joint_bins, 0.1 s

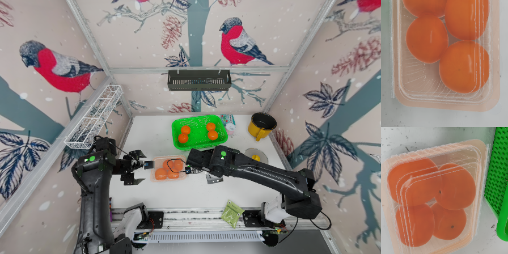R joints 68 98 100 -86 28 -32, 197 -36 223, 45 -8 -89, 88 17 43, 92. L joints 19 60 70 -88 27 107, 183 284 229, 31 -38 -87, -95 -5 -32, 93. Camera -50 58 804, 64 0 -77, -1 -100 -1

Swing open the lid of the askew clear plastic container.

130 120 108 146 133 127 254 115 113 113 144 113 112 255
